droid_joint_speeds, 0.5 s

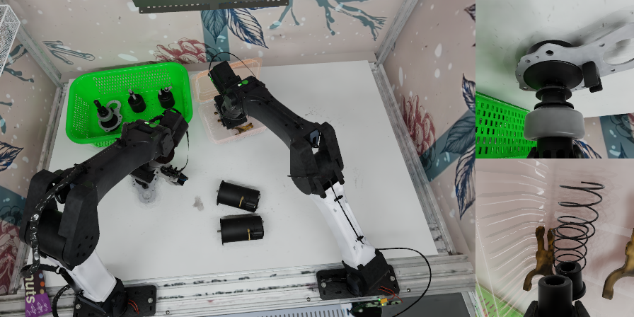R joints 31 145 132 -52 2 99, 510 -3 50, 37 19 -91, -85 -33 -42, 27. L joints -27 105 75 -62 -38 85, 336 250 93, 23 56 -79, -92 38 0, 26. Camera -43 -7 847, 45 -3 -89, -8 -100 -1

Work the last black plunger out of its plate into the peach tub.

[0.00, 0.00, 0.00, 0.00, 0.00, 0.00, 1.00, 0.00, 0.00, 0.01, -0.01, 0.00, 0.00, 1.00]
